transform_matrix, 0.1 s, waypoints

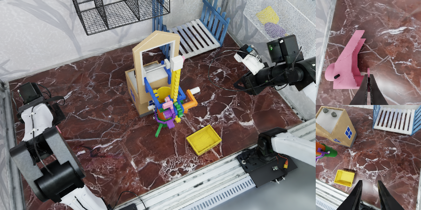R 216 -269 218, 55 23 -80, 32 -95 -5, 34. L 421 389 74, 40 11 -91, 22 -98 -2, 6. Camera -105 181 857, 47 -21 -86, -40 -92 0
right matrix: 0.768 0.322 0.553 0.216 0.227 -0.945 0.234 -0.269 0.598 -0.054 -0.799 0.218; gripper: 0.034
left matrix: 0.889 0.220 0.401 0.421 0.191 -0.975 0.112 0.389 0.416 -0.023 -0.909 0.074; gripper: 0.006

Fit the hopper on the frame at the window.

right matrix: 0.763 0.326 0.558 0.217 0.228 -0.944 0.240 -0.269 0.604 -0.056 -0.795 0.219; gripper: 0.035
left matrix: 0.878 0.222 0.424 0.424 0.189 -0.975 0.118 0.390 0.440 -0.023 -0.898 0.103; gripper: 0.000
